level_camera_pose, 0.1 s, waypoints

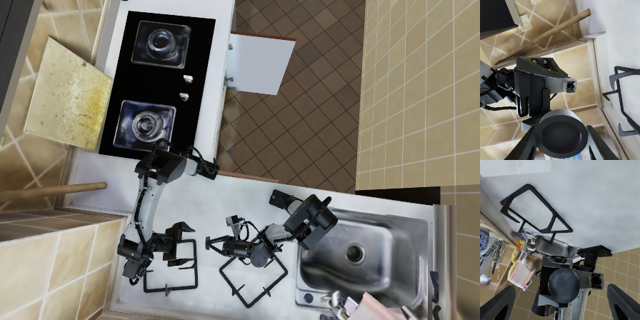R -173 869 -172, 70 69 -20, -5 31 95, 91. L -107 879 -169, -99 -1 16, -5 96 -27, 47. Camera 1070, 0 99 15, 100 0 0
R457717207570569480495531595091 L473720208401499516495596473047

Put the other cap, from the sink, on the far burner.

R457717207569570480496531595091 L473716207401495515490595470004
